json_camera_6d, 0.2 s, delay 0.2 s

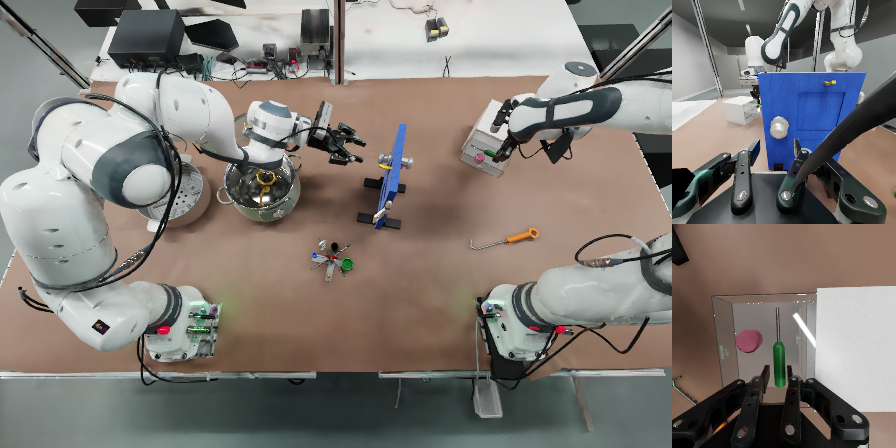R 581 -243 961, 0 36 93, 52 -80 30, 28. L 82 -229 863, 94 28 19, -20 92 -34, 56. Camera 935, -1 -35 -94
{"right": {"position": [0.581, -0.243, 0.961], "rotation": [-0.854, -0.485, 0.188, 0.520, -0.799, 0.303], "gripper": 0.028}, "left": {"position": [0.082, -0.229, 0.863], "rotation": [0.264, -0.282, -0.922, -0.203, 0.919, -0.339], "gripper": 0.056}}

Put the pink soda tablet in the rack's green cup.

{"right": {"position": [0.582, -0.245, 0.957], "rotation": [-0.854, -0.486, 0.186, 0.520, -0.800, 0.300], "gripper": 0.027}, "left": {"position": [0.082, -0.229, 0.863], "rotation": [0.264, -0.283, -0.922, -0.203, 0.918, -0.340], "gripper": 0.056}}
